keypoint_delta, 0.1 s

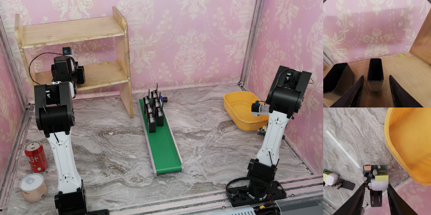R 453 785 937, -22 97 13, 44 -2 90, 48. L -369 594 1104, -11 20 97, 99 0 11, 56. Camera 852, 0 58 81, 100 0 0

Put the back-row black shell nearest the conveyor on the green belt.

R488498498503500501499502490 L500500500494500499506500501
